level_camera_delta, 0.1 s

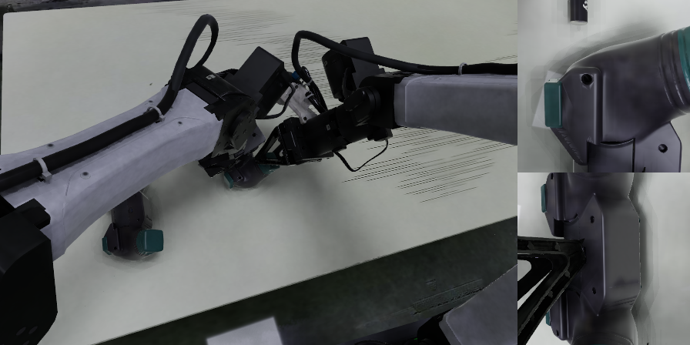R 88 501 326, -64 77 5, 70 55 46, 37. L 18 517 343, 4 90 43, 78 -30 55, 30. Camera 562, 12 86 50, 99 -14 0

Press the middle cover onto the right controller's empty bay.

R499499500500500500494 L501484501503500498499
